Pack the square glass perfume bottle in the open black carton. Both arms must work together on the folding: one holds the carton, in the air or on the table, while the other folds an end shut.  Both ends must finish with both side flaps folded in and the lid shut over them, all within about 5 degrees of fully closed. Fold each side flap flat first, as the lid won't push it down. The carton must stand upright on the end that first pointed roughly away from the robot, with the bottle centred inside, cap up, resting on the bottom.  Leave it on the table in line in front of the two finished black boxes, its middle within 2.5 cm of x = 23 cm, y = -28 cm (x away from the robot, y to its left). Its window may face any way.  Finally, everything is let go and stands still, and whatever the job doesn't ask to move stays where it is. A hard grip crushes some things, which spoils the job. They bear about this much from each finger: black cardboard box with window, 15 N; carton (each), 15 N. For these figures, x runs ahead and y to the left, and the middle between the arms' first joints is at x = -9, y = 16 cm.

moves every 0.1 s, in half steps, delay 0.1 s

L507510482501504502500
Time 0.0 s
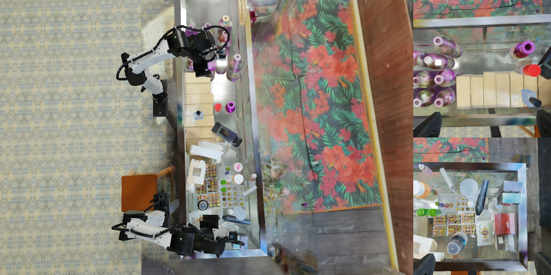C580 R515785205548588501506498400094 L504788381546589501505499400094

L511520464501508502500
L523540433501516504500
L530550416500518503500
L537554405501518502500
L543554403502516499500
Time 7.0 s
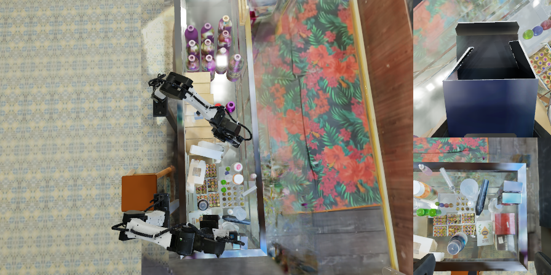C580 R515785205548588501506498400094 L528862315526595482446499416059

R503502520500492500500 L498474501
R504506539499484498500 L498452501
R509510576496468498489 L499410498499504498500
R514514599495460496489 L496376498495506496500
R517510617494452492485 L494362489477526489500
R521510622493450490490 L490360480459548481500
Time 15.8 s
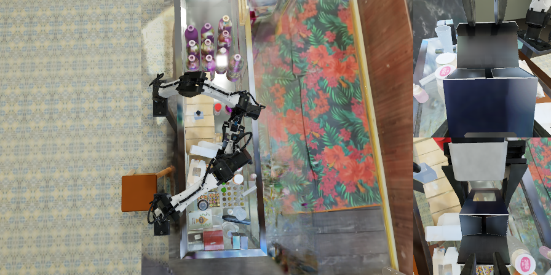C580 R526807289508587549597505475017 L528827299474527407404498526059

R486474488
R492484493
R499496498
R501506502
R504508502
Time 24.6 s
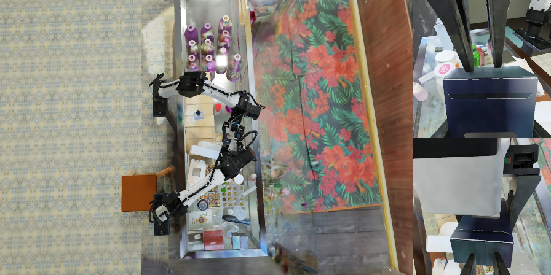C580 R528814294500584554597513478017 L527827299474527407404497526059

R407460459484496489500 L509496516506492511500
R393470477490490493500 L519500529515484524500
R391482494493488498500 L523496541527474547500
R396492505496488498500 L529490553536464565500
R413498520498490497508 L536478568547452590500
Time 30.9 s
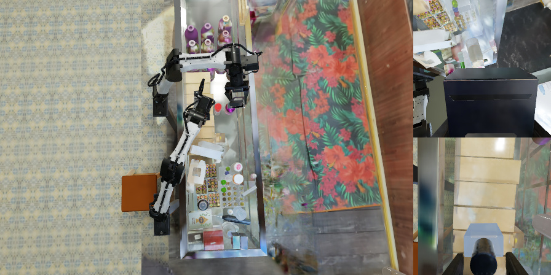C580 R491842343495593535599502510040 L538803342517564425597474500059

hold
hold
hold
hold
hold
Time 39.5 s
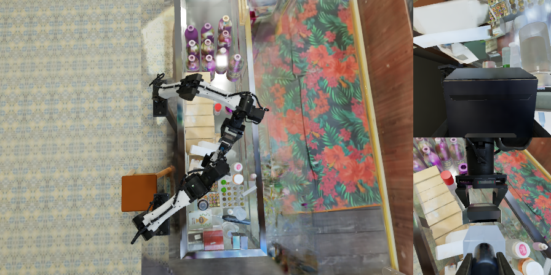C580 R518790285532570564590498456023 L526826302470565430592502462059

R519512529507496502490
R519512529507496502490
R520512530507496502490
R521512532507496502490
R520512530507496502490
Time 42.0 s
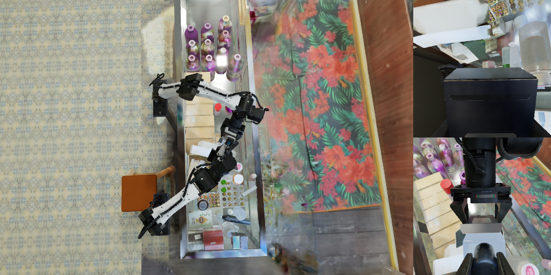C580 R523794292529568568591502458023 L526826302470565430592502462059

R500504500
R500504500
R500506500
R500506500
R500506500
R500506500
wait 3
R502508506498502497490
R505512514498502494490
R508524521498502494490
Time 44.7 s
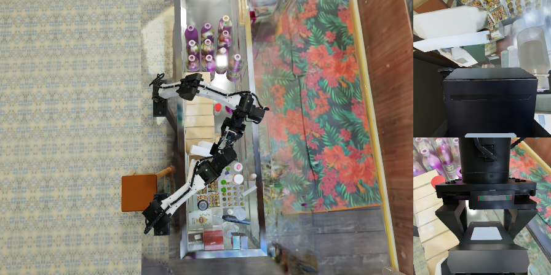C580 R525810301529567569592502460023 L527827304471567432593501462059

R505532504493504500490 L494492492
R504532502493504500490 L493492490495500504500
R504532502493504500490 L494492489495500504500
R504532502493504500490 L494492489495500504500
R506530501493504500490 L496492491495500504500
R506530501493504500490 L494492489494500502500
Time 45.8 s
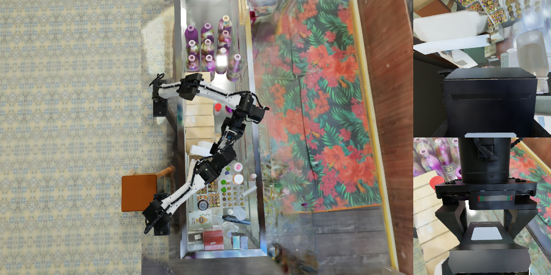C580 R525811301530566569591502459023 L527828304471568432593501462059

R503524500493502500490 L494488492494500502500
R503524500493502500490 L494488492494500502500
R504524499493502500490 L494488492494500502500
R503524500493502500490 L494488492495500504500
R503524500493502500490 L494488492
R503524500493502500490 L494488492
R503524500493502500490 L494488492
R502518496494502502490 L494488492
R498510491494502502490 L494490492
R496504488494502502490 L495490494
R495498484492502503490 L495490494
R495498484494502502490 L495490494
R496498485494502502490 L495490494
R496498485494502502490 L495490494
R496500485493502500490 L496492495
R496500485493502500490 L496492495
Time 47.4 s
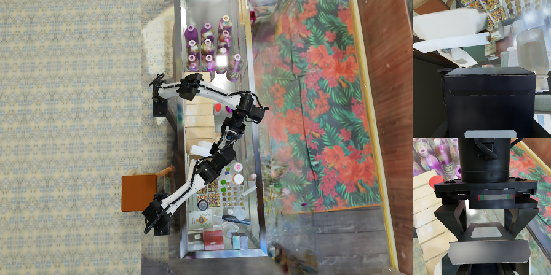C580 R525811301530567568591501459023 L527827304471567431593501463059

R496498485494502502490 L496492495
R495498486494502502490 L496492495
R495498486494502502490 L496494495
R496498485493502500490 L496494495
R496500485494502502490 L498494497
R498498487494502502490 L498494497
R498500487494502502490 L498494497
R498500487493502500490 L498496497
R498502487493502500490
R498502487494502502490
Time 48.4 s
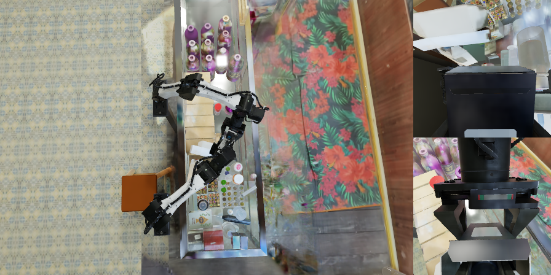C580 R525810301530567568591501459023 L527827303471566431593502462059

R496502488494502502490
R499498488490500503490
R500494490488500504490
R502490493488500504490
R508492497488500504490 L502504503
R509496498490500500490 L505508506
R508498497492500499490 L505508506
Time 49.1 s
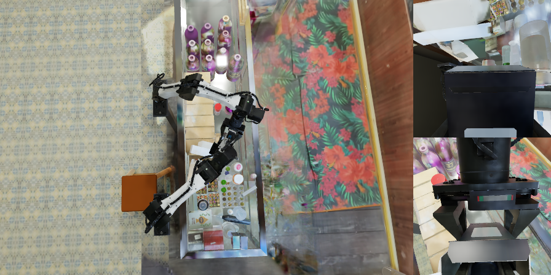C580 R525809300528570566591503459023 L526825302470564430593503463059

R505498496495498496490 L505508506
R505498496495498496490 L505508506
R506498498495498496490 L505508506
R506498495495500496490 L505508506
R505498496 L505508506
R505498496 L505508506
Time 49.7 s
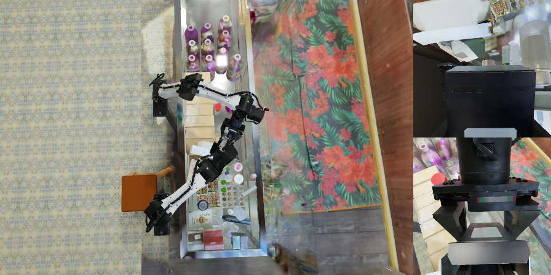C580 R525809300527571565591503459023 L526825302470564430593503463059

R505498496 L505508506
R505498496 L504508505
R505498496 L504508505
R505498496 L504508505
R502498496 L502508506
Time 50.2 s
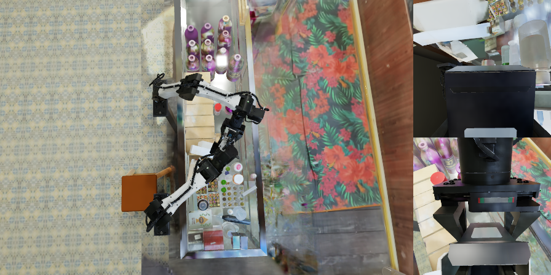C580 R525809300527571565591502460023 L526825302470564429593502463059

R502498496 L502506506
R502498496 L502506506
R502498496 L501506504
L501506504
L501506504
L501506504
L501506504
L501506504
L501506504
L501506504
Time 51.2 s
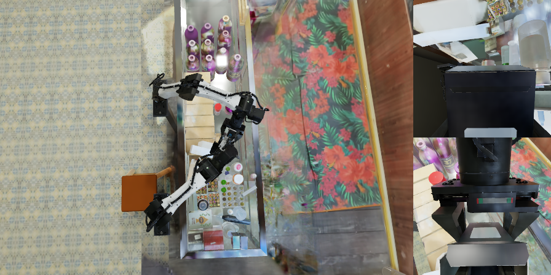C580 R525809300528571564591501459023 L526826302470565430593501462059

L501504504
R499500496497500502490 L501504504
R498502491494502505490 L501504504
R494500495495498506490 L502504506
R495494496 L505504506
R493492498 L505504506
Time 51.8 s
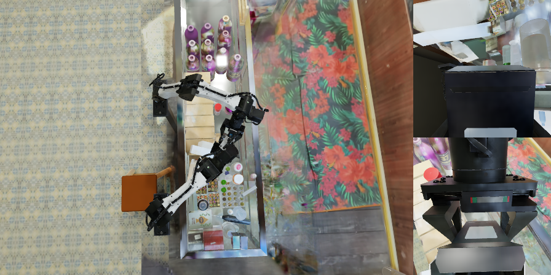C580 R526810300528574561591500458023 L525826302470565430592502461059

R493492498 L505504506
R493494498 L504504505
R493492498 L502504503
R493494498 L502504503
R494494499 L502504503
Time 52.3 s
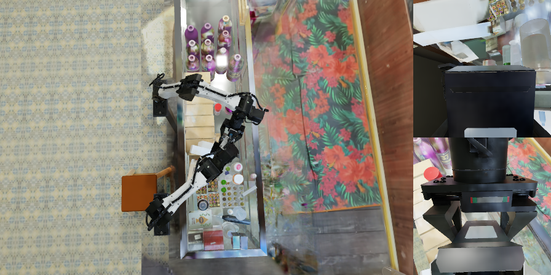C580 R526810300528574561591500458023 L525826302470565430592502461059

R494496499 L502504503
R496498498 L502504503
L502504503
L502504503
L502504503
L502504503
L502504503
L502504503
L502504503
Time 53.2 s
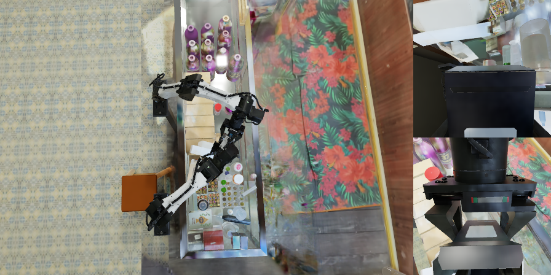C580 R526809299528574561591500458023 L525826302470565430592502461059

L502504503
L501504502
R497506502 L501504502
R498512504 L501502502
R499514506500500503490
R500520507
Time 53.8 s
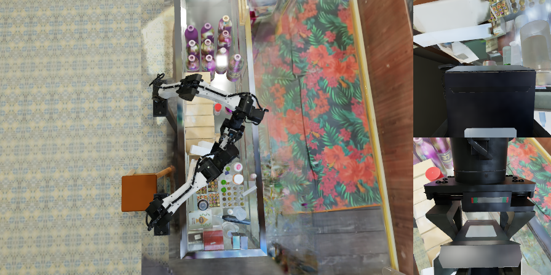C580 R526809299527574561591501459023 L525826302469565430592502461059

R501526512
R501528512501498504490
R501528512
R501528512
R503528510
R503528510
R502526509
R499520506
R500512503
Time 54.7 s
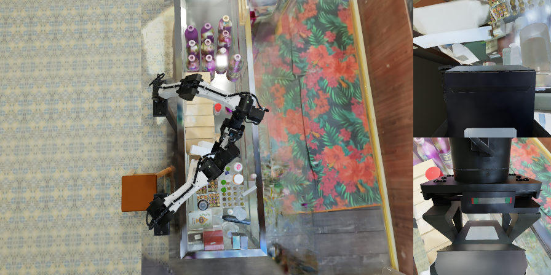C580 R526812301526574562591502460023 L525826302470566431592502462059

R497506500
R497504500
hold
hold
hold
R500504497
R500504497
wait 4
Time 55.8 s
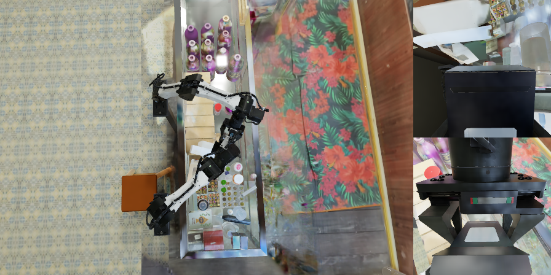C580 R526812301525574562591503460023 L525826302470565431592502462059

hold
hold
R500500497497502500514
R500500497497502500510
R500500497497502500507
R501496502
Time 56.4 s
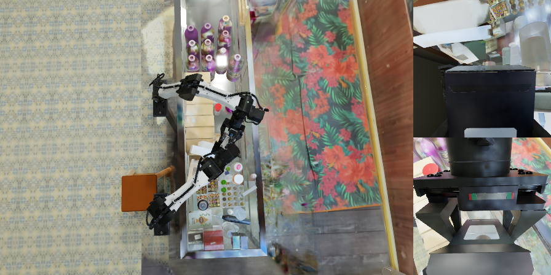C580 R526813300525575561591503459033 L526826302470565431592502462059

R502494503
R501492504
R501492504
R495480494502500496500
R490466483501502494500
R483450470498504494500
R475434459494506492500
R470422450485502496500
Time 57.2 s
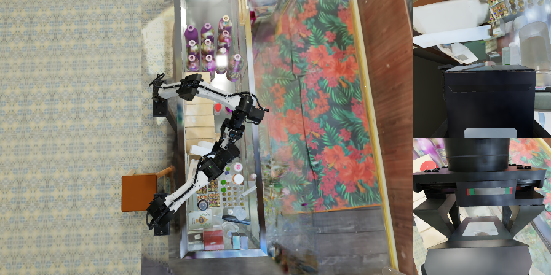C580 R525813299526576559591502458032 L526826302470565431592502462059

R472414446477500499500
R479420458477498499512
R481448464475496503512
R483492478474496509521
R488516491474496509515
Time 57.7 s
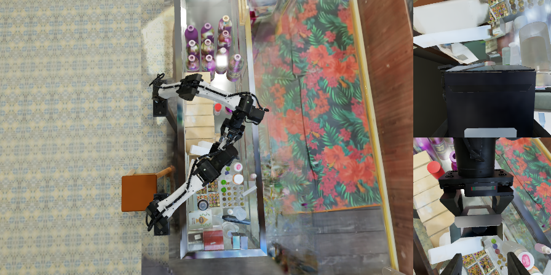C580 R523798293528581552590497456046 L526826302470565431592502462059

R490520500479496508522
R495508506484496502515
R498494501492496499508
R499488498496496495500
R499488496
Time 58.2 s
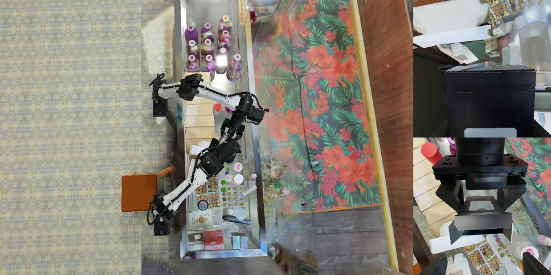C580 R522802294523588542590497457071 L526826302470565431592502462059

R500486497
R500486497
R499486498
R499486498
R499486498
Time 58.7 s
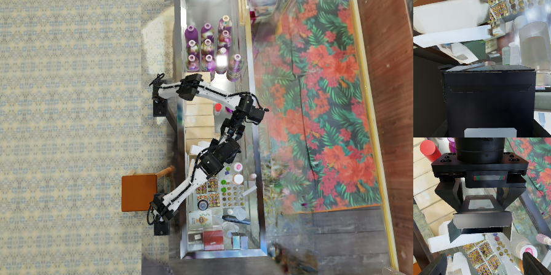C580 R522802294523588542590496458072 L526826302470565430592502462059

R499488498
R499492498
R499492498
R499492498
R499492498
R499494498
R499494498
R499494498
R499494498
R499494498
R499494498
R500496500
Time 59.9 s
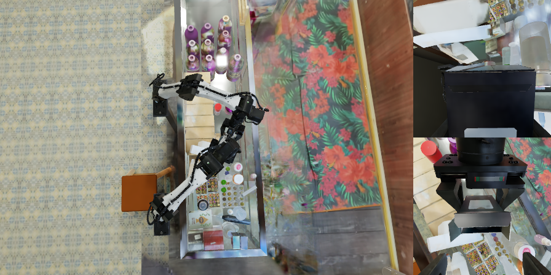C580 R522801294524588542591495459072 L526826302470565430592502462059

hold
hold
hold
hold
R501508512504498505515
R503516520506496508515
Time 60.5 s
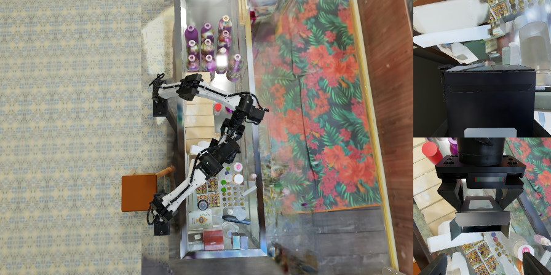C580 R522801294524587542591495458075 L526826302470565430592502462059

R505528526504496509515
R507542532502496513508
R509554533501496514500
R512564533499496516500
R511556529498496514500
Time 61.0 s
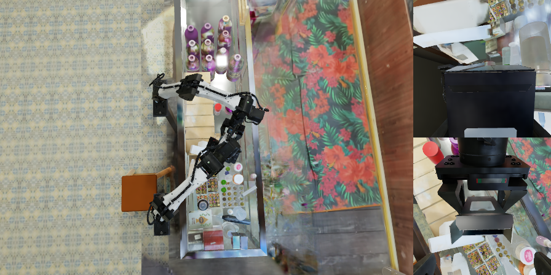C580 R523803295522588542591497459093 L526826302470565430592502462059

R509544526501496512500
R508534524502498509500
R507526522503498508500
R507526522503498508460
R507526522503498508460
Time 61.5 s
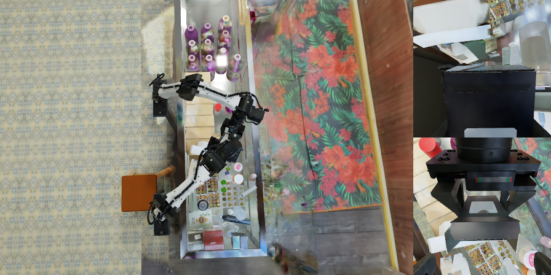C580 R523806296520589541591499459084 L526826302470565430592502462059

R506524518502498506460
R505516514502498503470
R503504508503500500480
R501498504504500499495
hold
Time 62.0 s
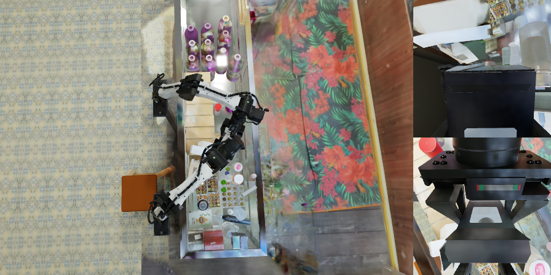C580 R524809298516589542592502461025 L526826302470565430592502462059

hold
R498502497
R498512497497500502495
R499520496494500505495
R500528497494500505493
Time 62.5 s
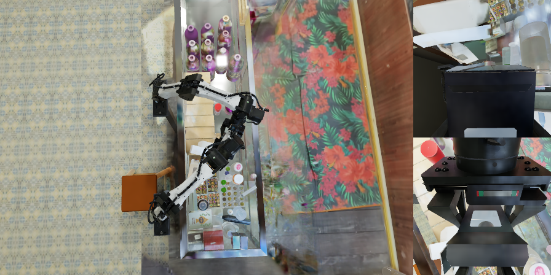C580 R524809299517588544592502461022 L526826302470565430592502462059

R502534499493500508500
R502532499493500508500
R500530497492500506500
R500522497494500505500
R499516496
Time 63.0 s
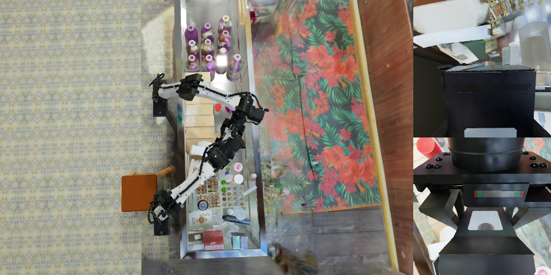C580 R525811299515589542592503461017 L526826302470565430592502462059

R499514496
R499514496
R494494492499500498500
R492472489504500495500
R485444484507500490500
R480416480514500485500
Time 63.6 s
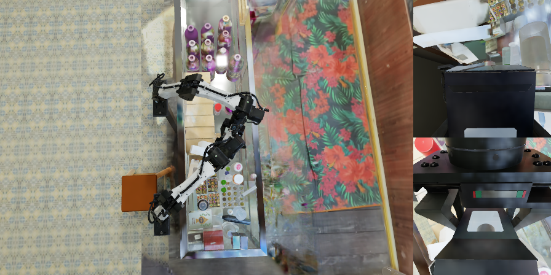C580 R525812299515590542592503461017 L526826302470565430592502462059

R479404478514500482500
R478402477516500481500
R488426487507500490500
R496452495499500498500
R503466500494500505500
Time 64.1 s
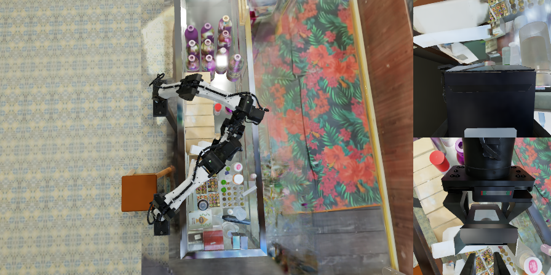C580 R523800298521585547592499461017 L526826302470565430592502462059

R500490497489502508500
R495510494485502514500
R491510492482502516500
R495500494485502514500
R490500490487500510500
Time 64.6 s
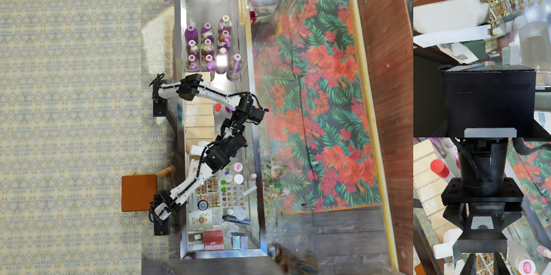C580 R527797301519587545592501461017 L526826302470565430592502462059

R481506481487500510500
R480504480489500508500
R484500485492500503500
R488500487494500502500
R489502488494500502500
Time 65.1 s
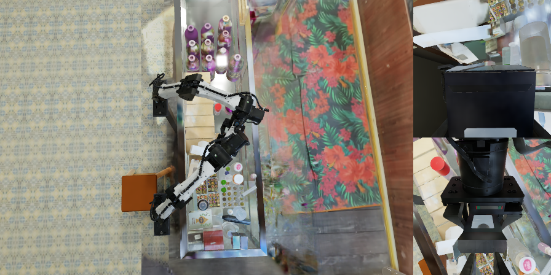C580 R526797301516589543592503460017 L526826302470565430592502462059

R489500488
R491498492
R495496494
R499494496
R500494497
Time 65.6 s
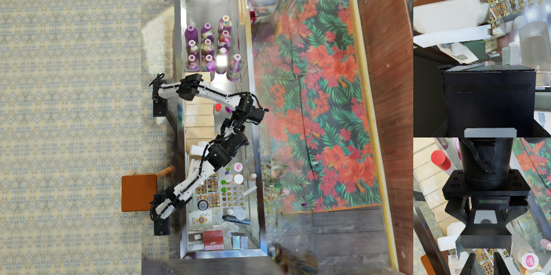C580 R525798300514590540592503460017 L526826302470565430592502462059

R500494497
R502492499
R500492500
R500492500
R500492500
R500492500
R500492500
R498494497503500498516
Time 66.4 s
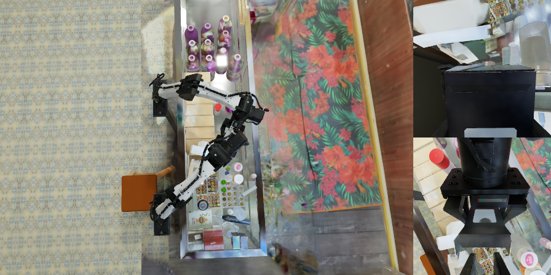C580 R525799299514591540592503460017 L526826302470565430592502462059

R494496495504502495516
R492496493506502491526
R500492500510502487518
R506490505512502483524
R510492510512502483516
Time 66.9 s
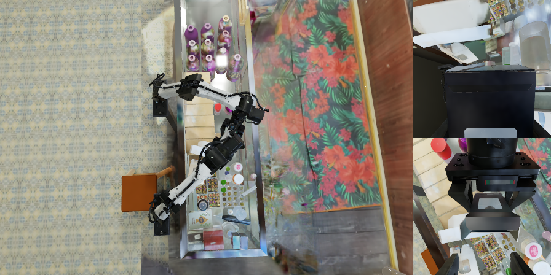C580 R521799296514591539592502460053 L526826302470565430592502462059

R511500512511502484525
R514504515510502487517
R518512517507502492519
R523516521505502494512
R523524521503502498509
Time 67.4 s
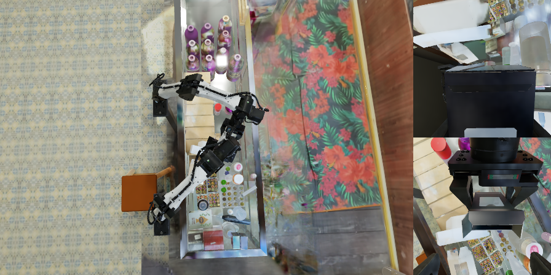C580 R520801295518590541592500460088 L526826302470565430592502462059

R521532519500502500500
R521536519500502503500
R521536519
R521542519498502504500
R523548521496502505500
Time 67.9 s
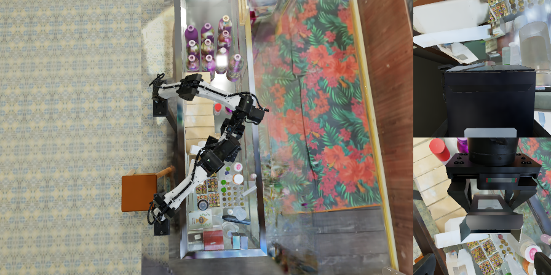C580 R520801295519589541592499460093 L526826302470565430592502462059

R523554521495502506500
R523556521495502506500
R521550519494502505500
R520542517
R520536517
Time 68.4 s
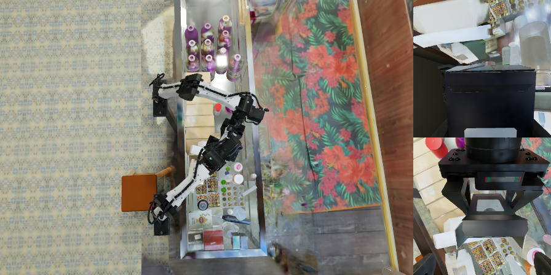C580 R521805296517590539592500460093 L526826302470565430592502462059

R518534517
R518530517
R518528517
R516524515
R511512512
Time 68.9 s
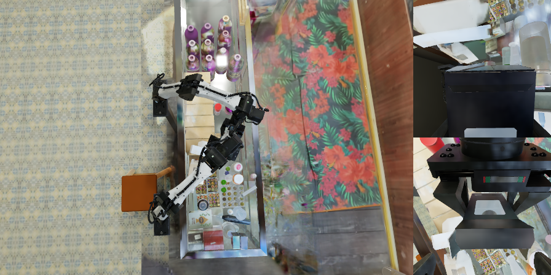C580 R522809297515592537592501460093 L526826302470565430592502462059

R508496507
R504490505
R501492502
R500492500
R500494500
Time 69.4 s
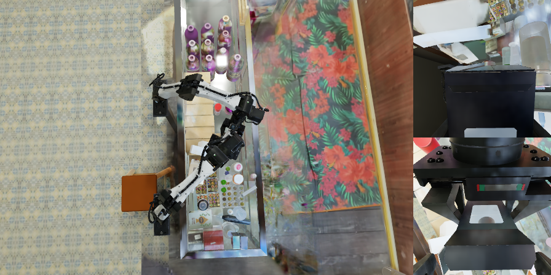C580 R524810298516592537591501459093 L526826302470565430592502462059

R500494500
R499496498
hold
hold
hold
R499498498501500502460
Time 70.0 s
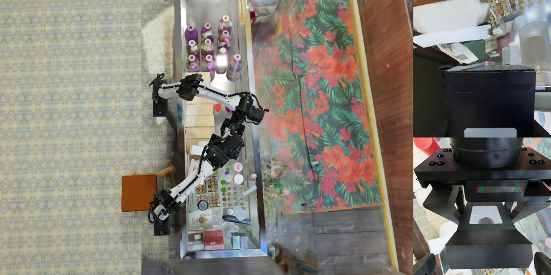C580 R524809298516591538591500459093 L526826302470565430592502462059

R499498498501500502460
R497498500501500502460
R497500500501500502470
R497500500501500502480
R497500500501500502494
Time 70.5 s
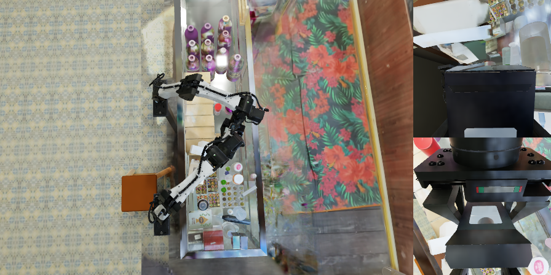C580 R524809298516591538591500459028 L526826302470565431592502462059

R497500500
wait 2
R498508501500500503495
R500518503498500504495
R501526502496500505494
R502534503495500506500
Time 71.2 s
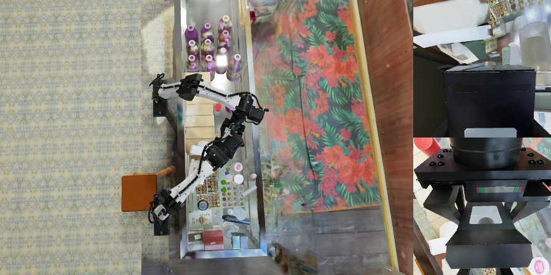C580 R524809298516591538591501459020 L526826302470565431592502462059

R502532503495500506500
R502532503495498506500
R502532503495498506500
R502532503495498506500
R501532504495498506500
R501532504495498506500
R499510498498500501500
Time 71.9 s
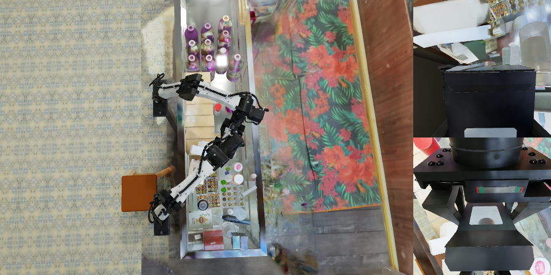C580 R524810298516591537591501459018 L526826302470565431592502462059

R496484491501500494500
R492452483506502488500
R492424479509502481500
R489412476512502479500
R491406474511502477500
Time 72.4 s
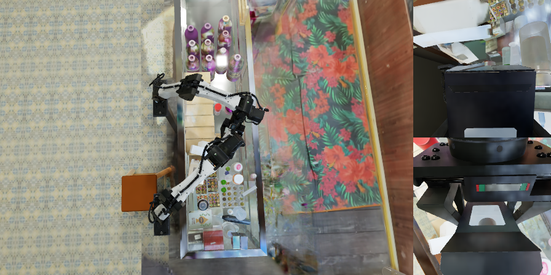C580 R523809298516591538591501459018 L526826302470565430592502462059

R493424478509504481500
R496446481504504485500
R500462483502504489500
R500464483502504489500
R500464483502502489500
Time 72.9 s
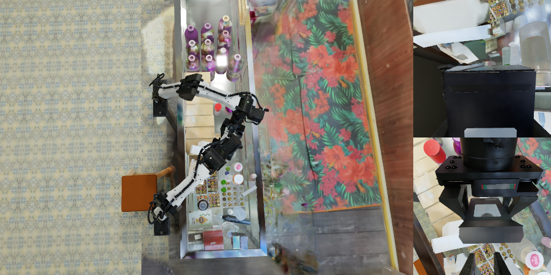C580 R522804297519589541591499459018 L526826302470565430592502462059

R500464483502502489500
R499466486502502489500
R499474488501502492500
R500488493
hold
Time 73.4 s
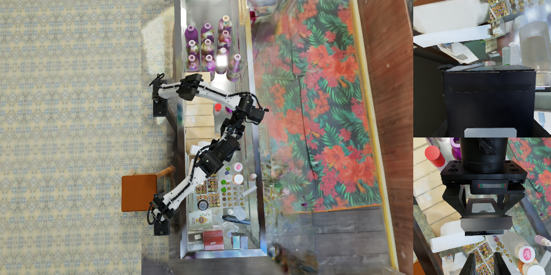C580 R522799295524588542591495458018 L526826302470565430592502462059

R501508502
R501508502
R501508502
R501508502
R500508503
R500508503
R501508502
R501506502
R500508500
R503504508499498506500
R507502512499496508500
R510500517500496510500
